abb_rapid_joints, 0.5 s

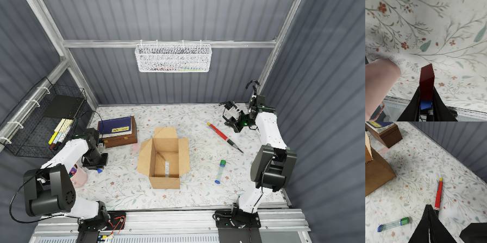R joints -13 100 89 -57 -39 -58, 407 -291 205, 43 56 -71, 79 -61 0, 0. L joints 8 85 56 -61 -6 3, 232 363 73, -3 10 -99, 10 -99 -10, 17. Camera -128 -49 877, 64 -1 -77, -2 -100 0
T_ROB_R: MoveAbsJ [-13.1,99.7,89.0,-57.4,-39.3,-57.7], vmax, fine, tool0;
T_ROB_R: g_MoveTo 0.0;
T_ROB_L: MoveAbsJ [7.9,84.8,55.6,-60.9,-5.9,3.0], vmax, fine, tool0;
T_ROB_L: g_MoveTo 17.1;

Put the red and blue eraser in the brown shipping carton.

T_ROB_L: MoveAbsJ [-10.3,81.1,77.3,-86.9,-2.5,-16.7], vmax, fine, tool0;
T_ROB_L: g_MoveTo 0.0;
